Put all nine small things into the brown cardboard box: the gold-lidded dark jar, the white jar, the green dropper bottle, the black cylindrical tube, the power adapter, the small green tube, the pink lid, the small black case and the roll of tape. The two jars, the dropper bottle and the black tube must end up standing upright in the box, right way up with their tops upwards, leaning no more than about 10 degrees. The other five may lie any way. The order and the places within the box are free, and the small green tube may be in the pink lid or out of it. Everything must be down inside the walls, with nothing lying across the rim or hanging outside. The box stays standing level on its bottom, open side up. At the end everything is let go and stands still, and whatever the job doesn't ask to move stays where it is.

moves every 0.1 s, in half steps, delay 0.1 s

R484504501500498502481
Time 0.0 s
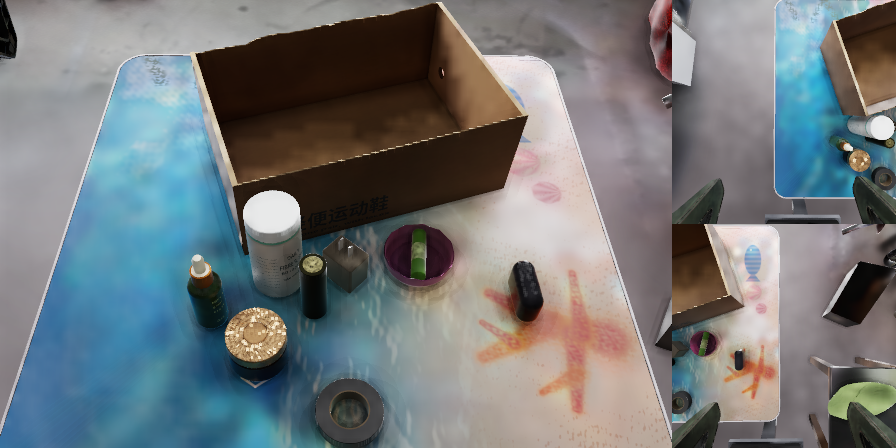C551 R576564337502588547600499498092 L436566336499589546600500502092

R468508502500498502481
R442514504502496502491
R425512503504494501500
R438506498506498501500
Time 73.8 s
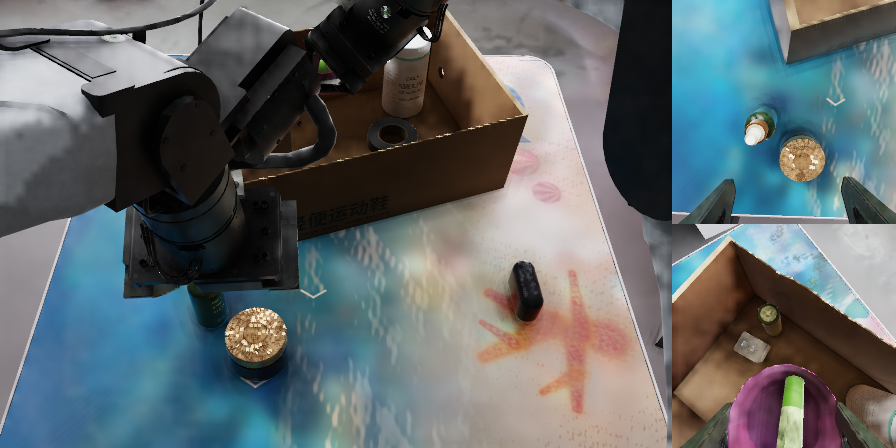C551 R498610389452582532556501583069 L479613323499595531600499506076

R495504517506490509490 L511536484495494505500
R498514511502492508490 L505534485495494507500
R501520506499494506490 L502532487495496507500
R505522503497494505490 L498530490495496507500
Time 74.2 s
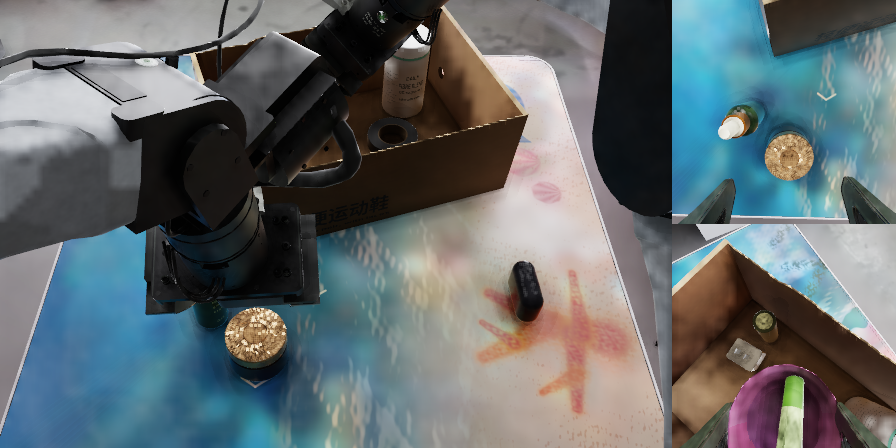C551 R497611391450580534555498584069 L482615321500595531600498507076

R504524501495494505490 L498530490495496507500
R504524501497496505490 L500532490495496507500
R504524501497496507490 L500532488495498507500
R506520499497496505490 L498530488495498507500
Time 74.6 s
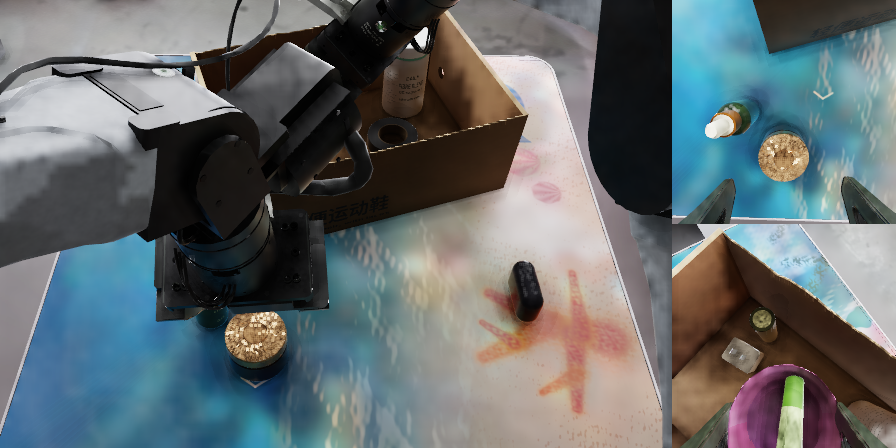C551 R497614391451580533554498584069 L484617321500595530600498507076

R506512499497496505490 L494526491495498507500
R504508501497496505490 L493524493497498507500
R504506501497496507490 L491522494497498507500
R504506501497496507490 L490522492495498507500
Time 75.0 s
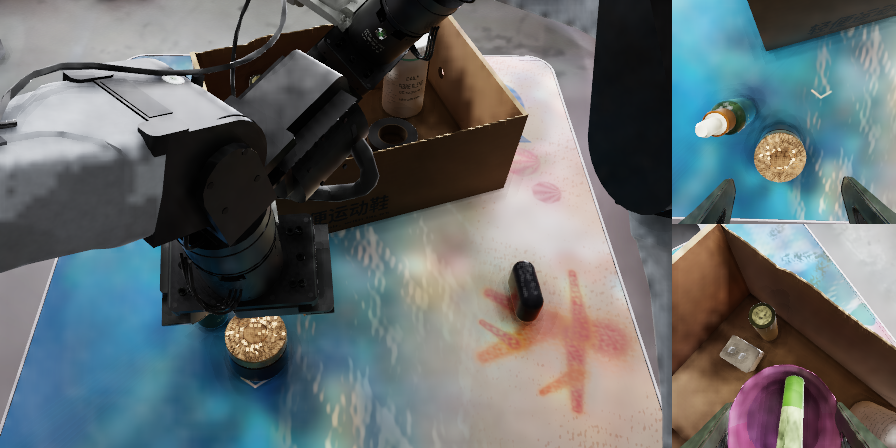C551 R497615391451580533554499584069 L484617321500595530600497508076

R504506501497496505490 L490522492495498507500
R504506499497496505490 L493518493497498507500
R500504500 L495510497
L498504500
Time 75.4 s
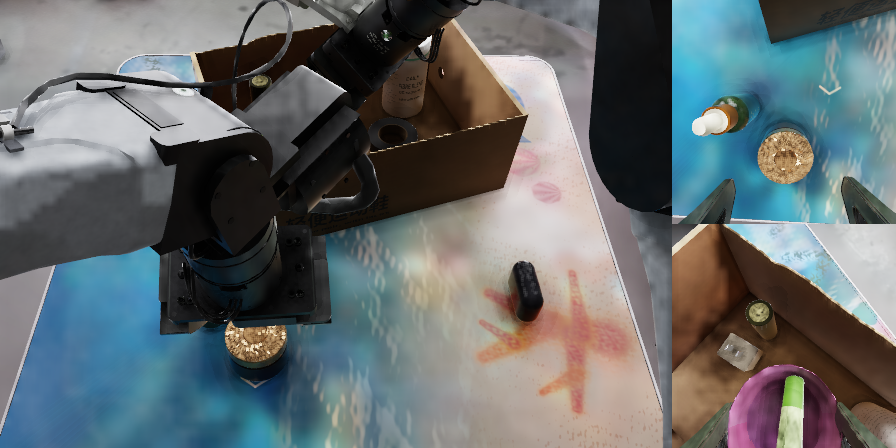C551 R498616392449580532553501585069 L483620319497596529600501508076

hold
hold
hold
hold
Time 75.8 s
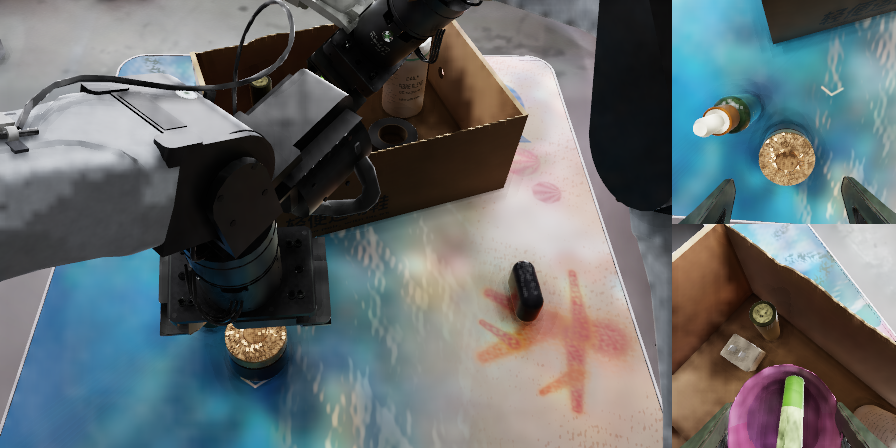C551 R497616391448579531552501585069 L483620320496596529600501509076

R499516504 L498518500
R496534509 L498536502498502500500
R494550509 L494548499
R495560503 L494548499
R496554499 L496540499
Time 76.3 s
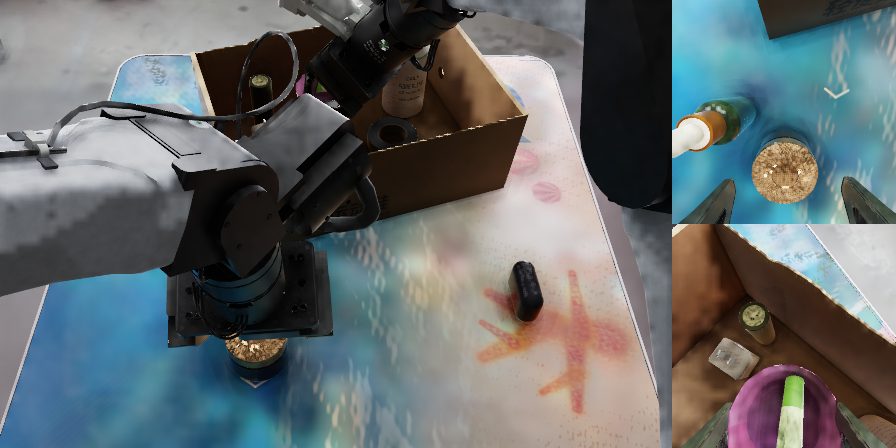C551 R497622393447579532552501585069 L483627320497596529600501509076

R496542499 L496532499
R496526499 L496520499
R495520497 L496516499
R495520497 L498516500
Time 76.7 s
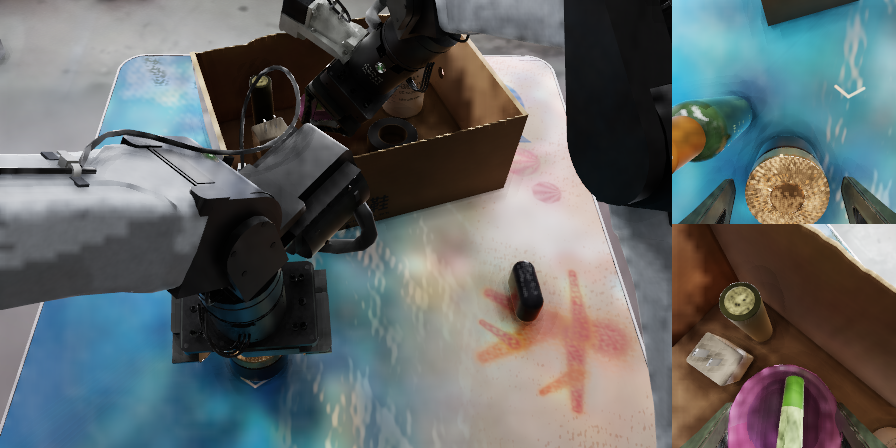C551 R496626394447579531552501585069 L483631320497596529600501509076

R497524495 L496518501
R497526495 L496518501
R496524493 L496514501
R495520495 L496512501
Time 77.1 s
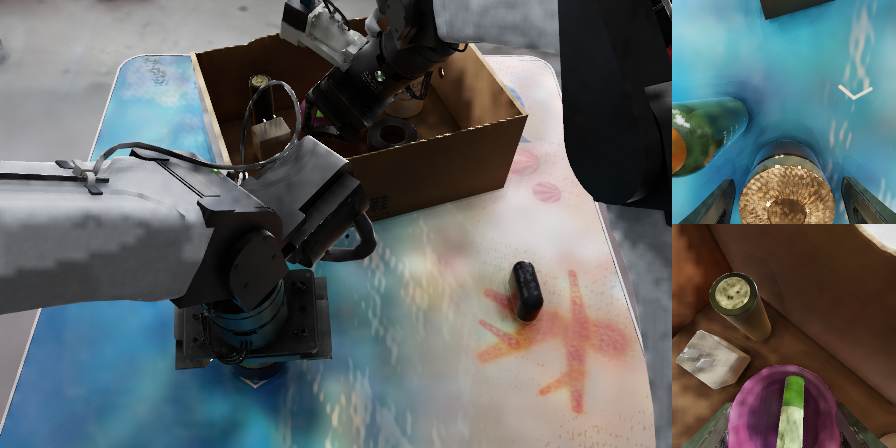C551 R496629394447579531552501585069 L483634320496596529600501509076

R495518495 L496512501
R495514495 L496508501
R496512493 L496504501
R497508495
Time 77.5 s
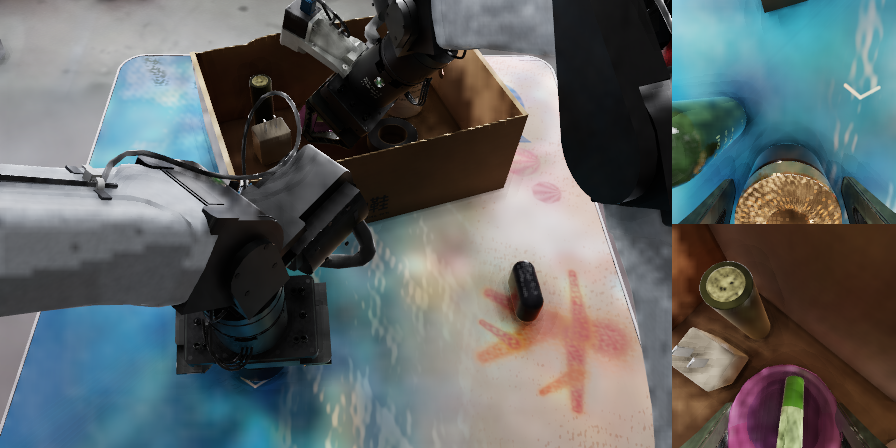C551 R496631394447579531552501585069 L483636320496596529600501509076

R495506495
R495506495
R495506495
R497506496
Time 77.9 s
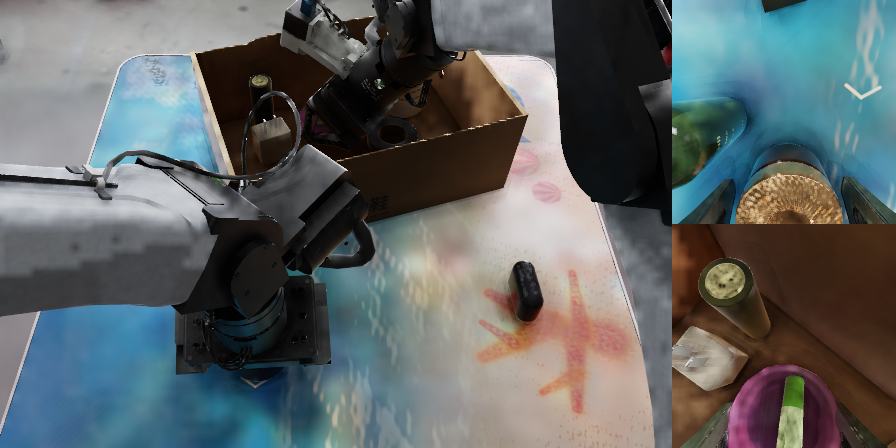C551 R497631394447579531552501585069 L483636320496596529600502508076

hold
hold
hold
hold
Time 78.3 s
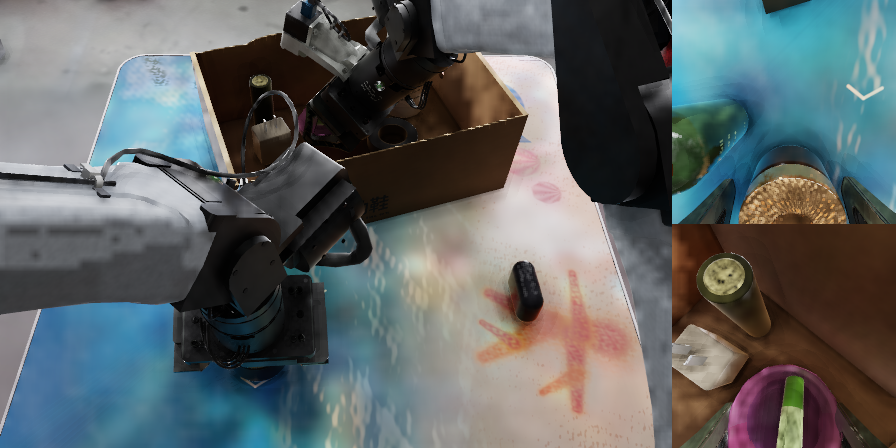C551 R497632393447579531552501585069 L482636320496596528600502508076

R500500500500502498514 L502500500500500500463
R500500502500502498513 L502500500500500500463
R500500502500500498509 L500498500500500500482
L500498500500500500486
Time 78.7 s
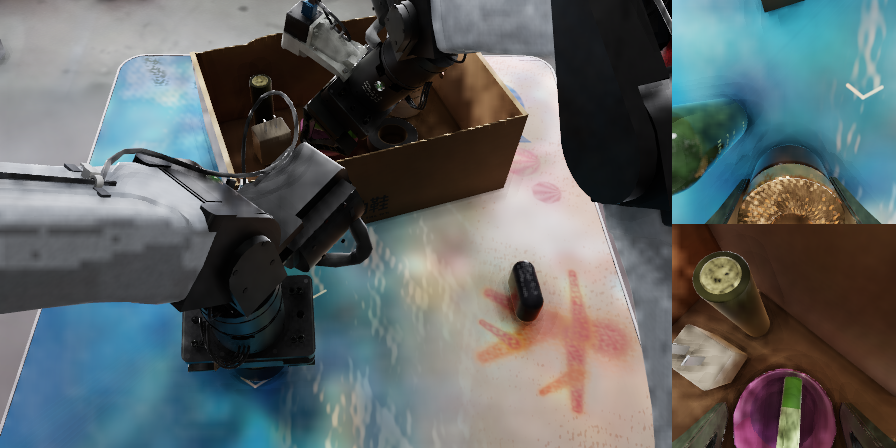C551 R497632394448579531553501585081 L483636320496596528600501507054

L500498500500500500486
R498496502 L500498500500500500486
R494464511509500502500
R490434520515500505500
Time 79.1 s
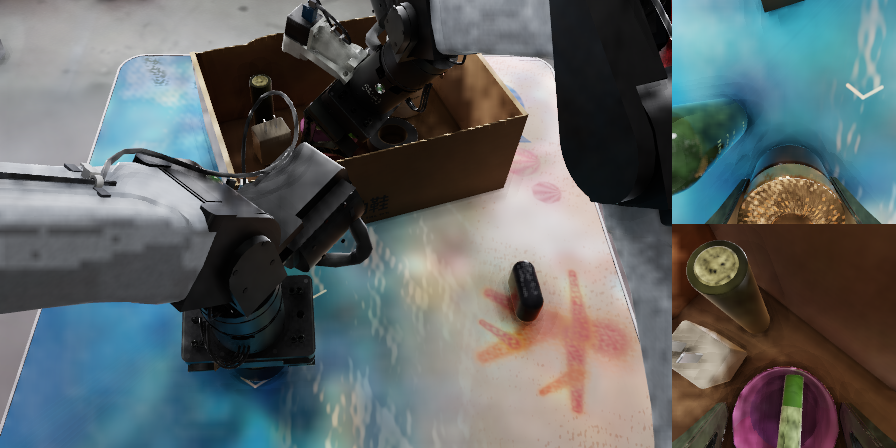C551 R497633393449580531553502585081 L483636320496596528600501507054

R487412527520500508500
R489394525518500509500
R491384516516500507500
R497364507513504505500 L510478510505500495490
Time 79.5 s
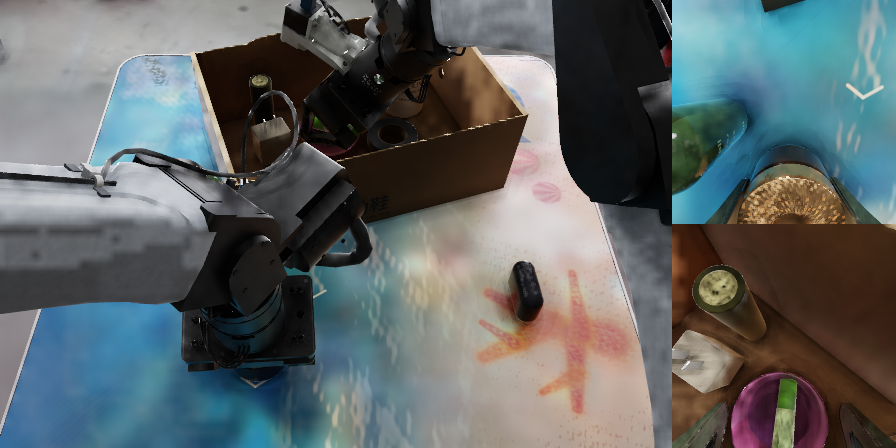C551 R497629394449580531553501585081 L483636320496596528600501507054

R502346502515508503500 L518458521511500492490
R518340486513518502500 L518440521511500492490
R529346472510524498500 L519422523512500489490
R542368457505530495500 L517408523512500489490
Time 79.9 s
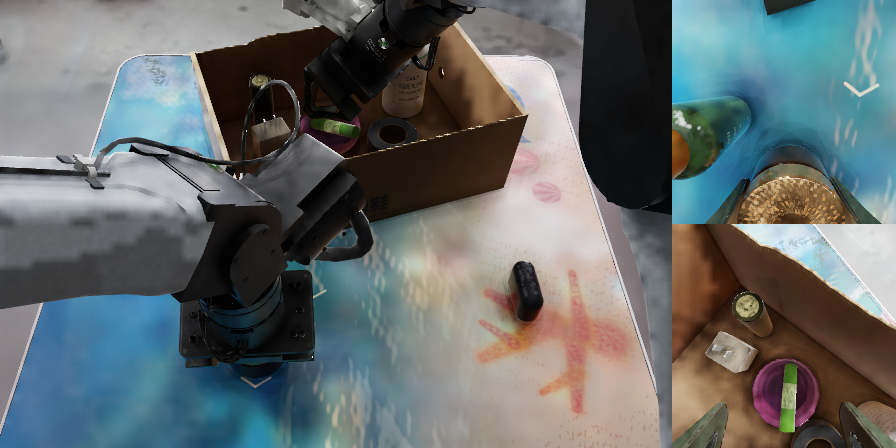C551 R500614391453582533559501581081 L483631320496596527600502507054

R551394449500534492500 L515402524513498491490
R549424451496532493500 L513412524513498491490
R551446449494532491500 L512408530511496492490
R552456447492532491500 L509402533509492494490
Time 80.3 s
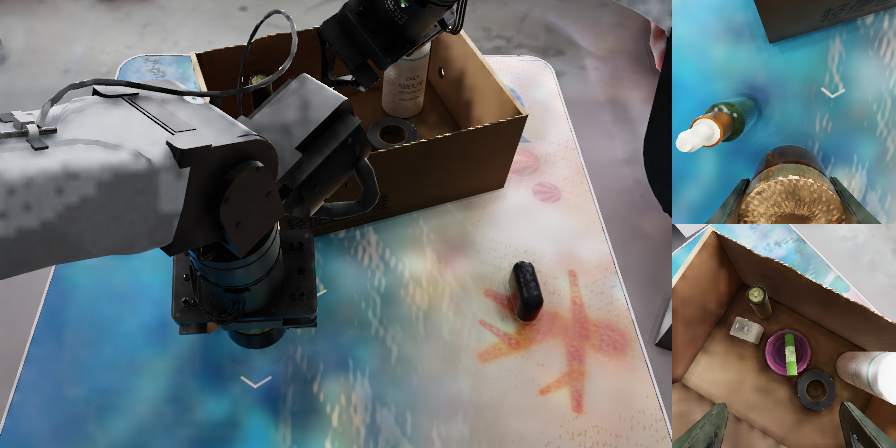C551 R507603383462585536570501571081 L483619321496596527600502508054

R550458445492532491500 L509404537509492494490
R552456445495532493500 L512410549509490494490
R554460442496532493500 L509420557505488497490
R552466445496530493500 L510430559504488499490
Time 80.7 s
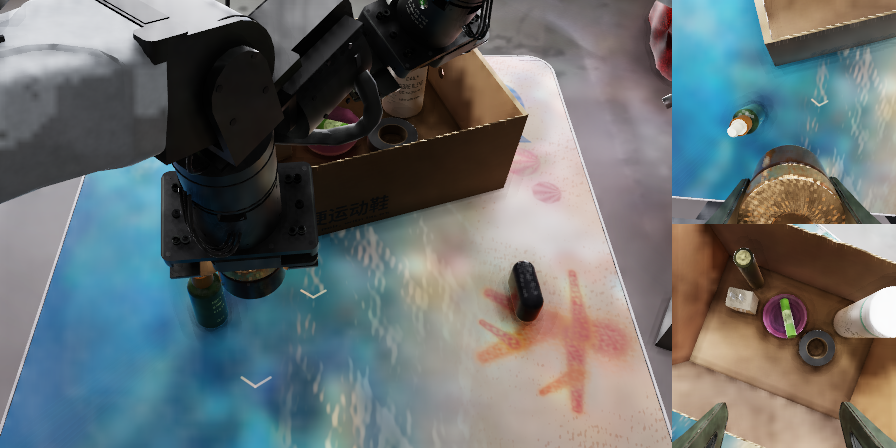C551 R515601374473591533580502560081 L483605326496596528599501513054

R552474445495532493500 L510440571506488499490
R554482442493532493500 L510450580506488499490
R554488442493532493500 L509458584506488499490
R556492444495532495500 L509470586504488499490
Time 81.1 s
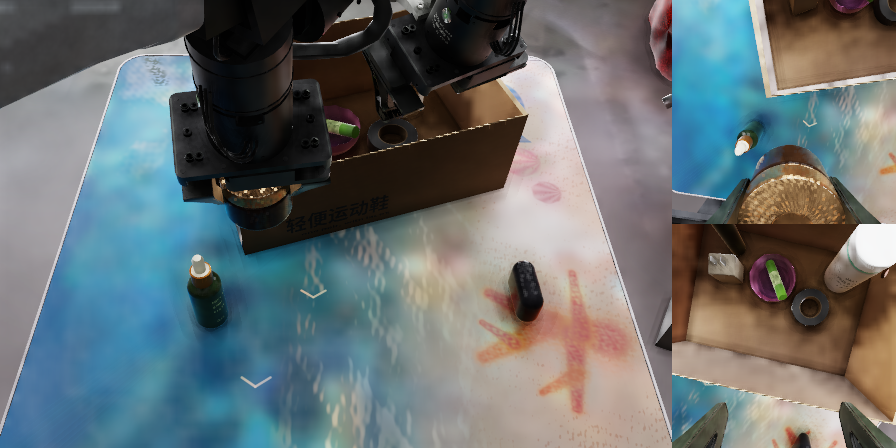C551 R522602365483594529588501548081 L485598338493596527598501520054

R558496445497534495500 L510478590504488499490
R558498443495534495500 L508486590504488499490
R558504445495534497500 L508500588504490499490
R560512445495534497500 L507512586504492499490
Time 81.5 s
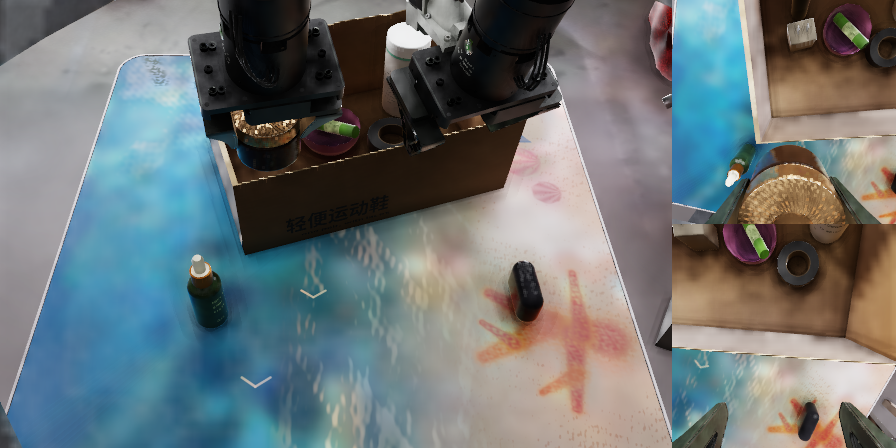C551 R528605356490596525594501535081 L486598352491596526596502527054

R565516446495534497500 L509518586502492500490
R563522447495534497500 L510534578504494499490
R560526451496532499500 L511544565506496499490
R554526456498528498500 L508544551506496499490
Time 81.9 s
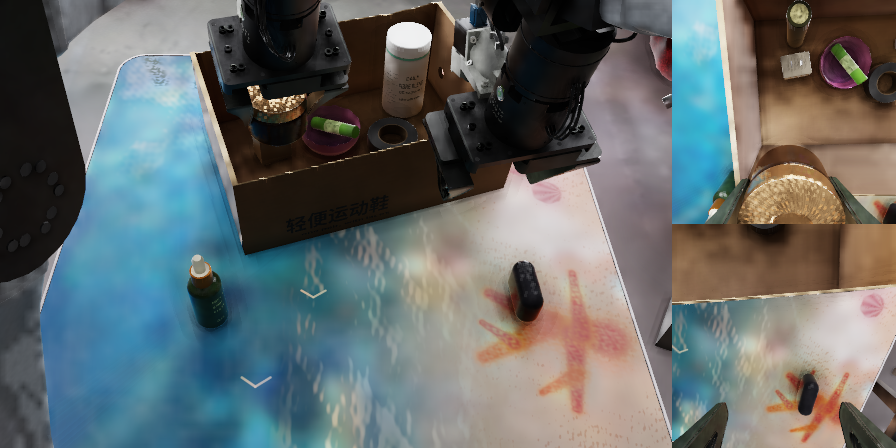C551 R537611346496598519598500521081 L487605363489596525595503531054

R544516467500524500500 L506536538
R535510473504518499500 L501534526
R533508479504516499500 L500532518
R531506480504514499500 L498536513
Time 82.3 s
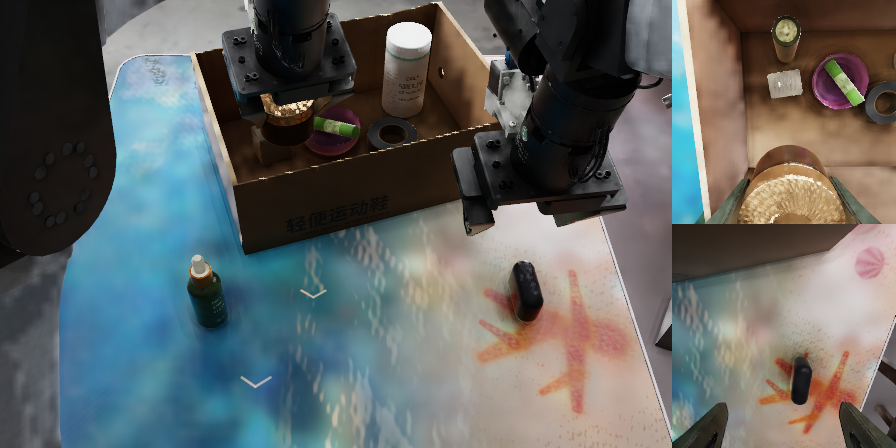C551 R542616341498599515599500512081 L488610369490596527595500532054

R527504484504512499500 L497538507
R524500487506510499500 L497536505
R523498491506508501500 L496530503
R522498489506508501500 L497526505
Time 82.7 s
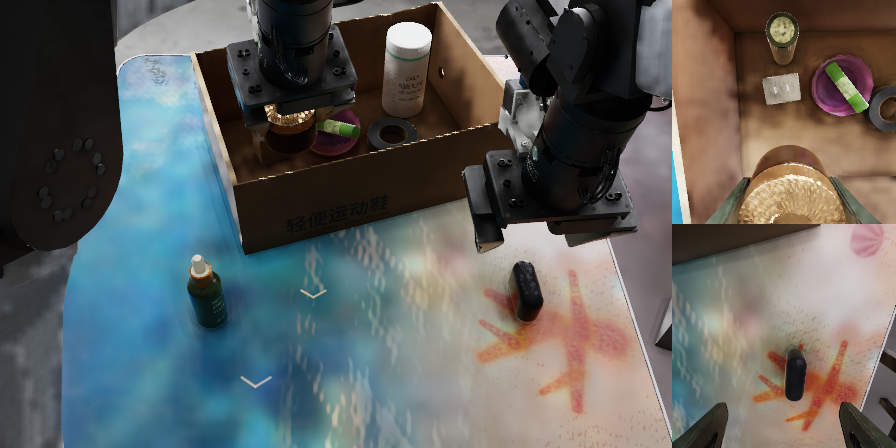C551 R544618338499599514600500509081 L489614369490596527595501532054

R520498490506508501500 L497528505
R518500488506506501500 L495530505
R517496493506506501500 L495526503
R515494495506506501500 L494520501
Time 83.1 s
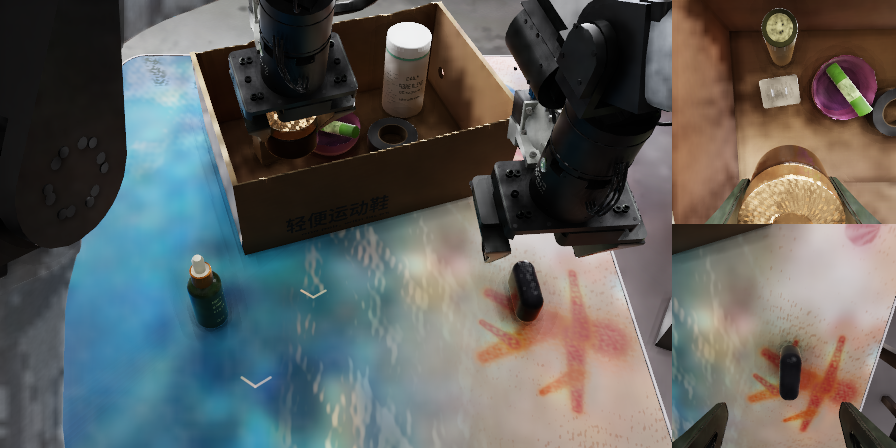C551 R546620337499599514600500507081 L489617370490596527595501532054

R512490498506504501500 L496514501
R512490498506504501500 L498512500
R510490500506504501500 L498512500
R510490500506504501500 L498512500
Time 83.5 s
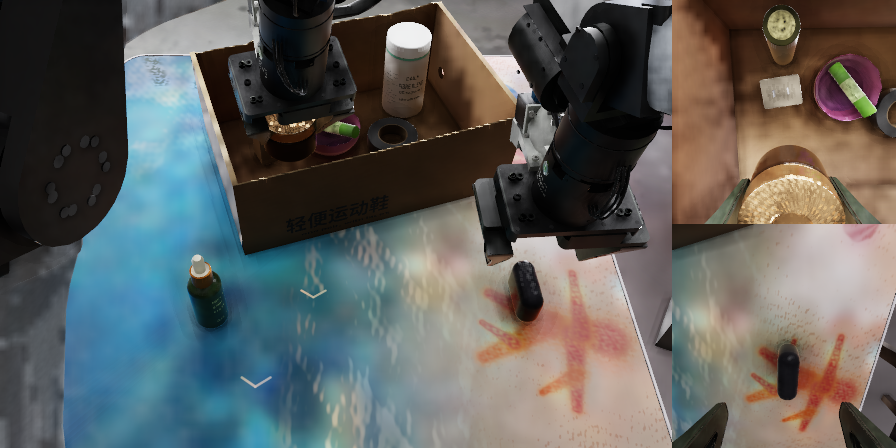C551 R546620337499599514600500506081 L488617370490596527595501532054

R508490500506504499500 L496510501
R506494499 L498506500
R504498499 L498504500
hold
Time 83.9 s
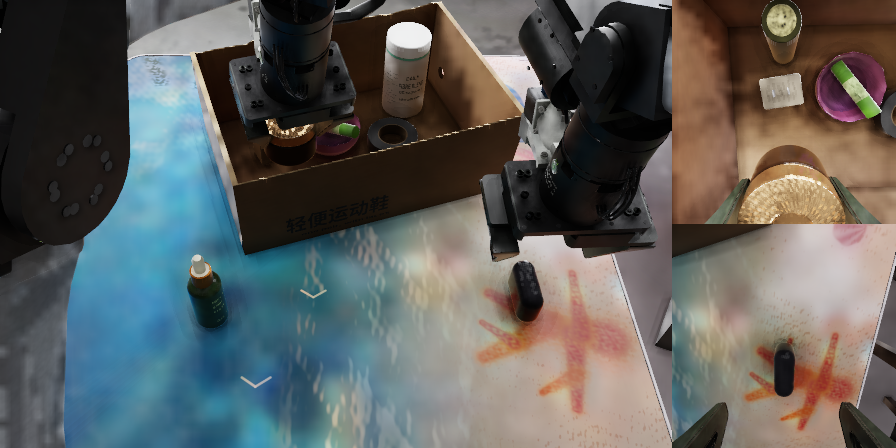C551 R547619336500599516600500505081 L488618370490596526595501532054

hold
hold
hold
R500518500500500500463 L500516508
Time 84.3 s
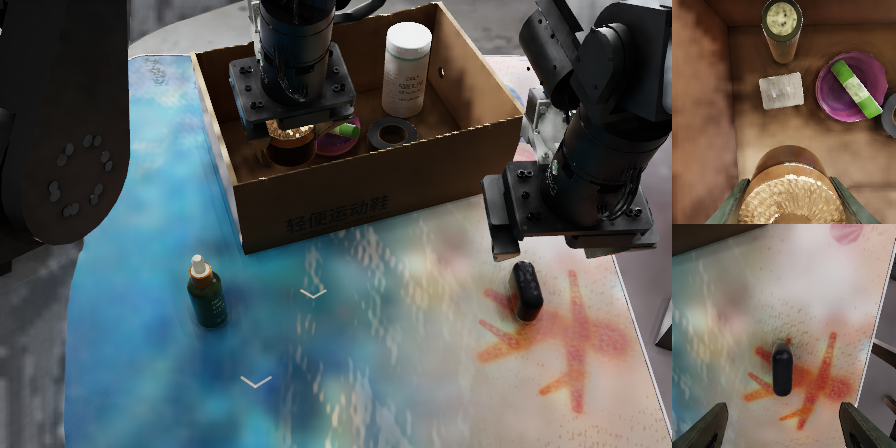C551 R547619336500599516600499504081 L488619370490596526595501532054

R500536500500500500463 L503534514
R499548496498500500483 L502550512
R501550494 L499554504
R501548494 L498546502
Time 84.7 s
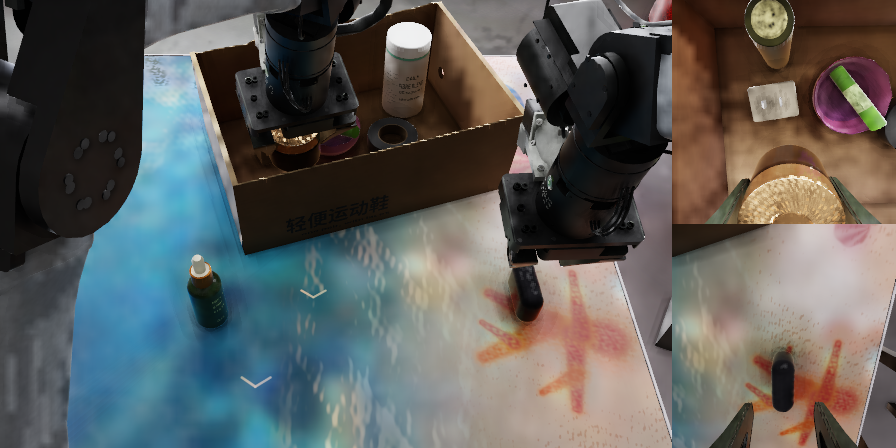C551 R547624337499598520600500504045 L489625372490596527595501532054

R501544494492500500500 L499534504
R501534494492500500500 L498520502
R501530494494500499500 L498516500
R499528494494500499500 L498514500
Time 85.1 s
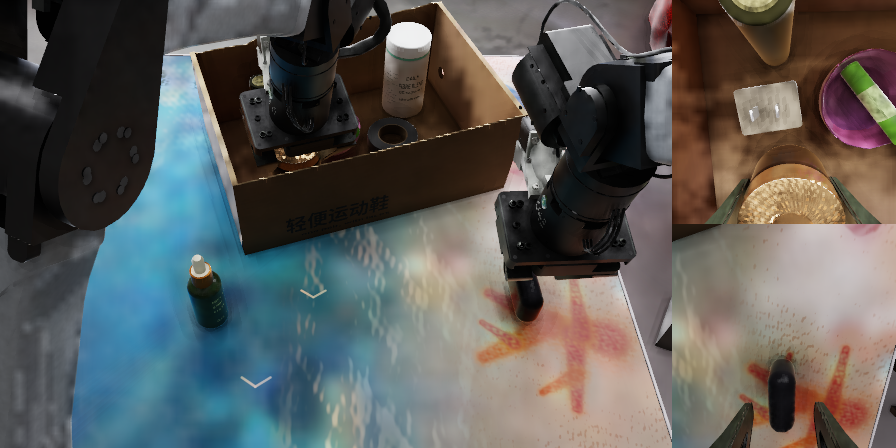C551 R547628337499598520600500504045 L489630373490596526595501532054

R499530494492500500500 L498518500
R499530494492500500500 L498520498
R499528494494500499500 L498516498
R501526494494500499500 L498514498
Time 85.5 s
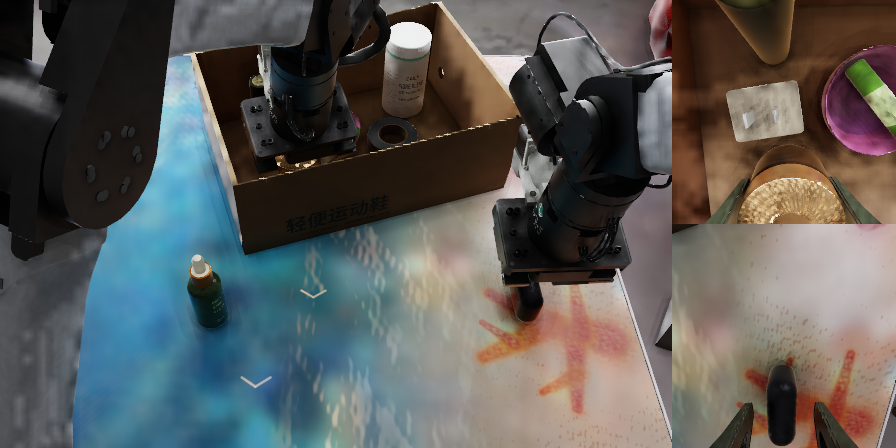C551 R547631337499598520600500504045 L489633372490596526595501532054

R499526494494500499500 L498512500
R499522494492498500500 L498510500
R501518494492500500500 L498506498
R499516494494500499500
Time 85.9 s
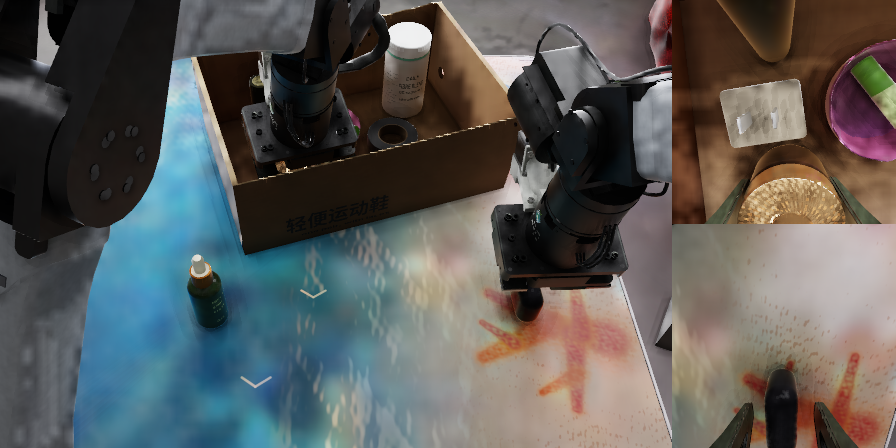C551 R547632337499598519600500503045 L489634373490596526595501532054

R499514494494498499500
R499514494494498499500
R499514494494498499500
R499510496
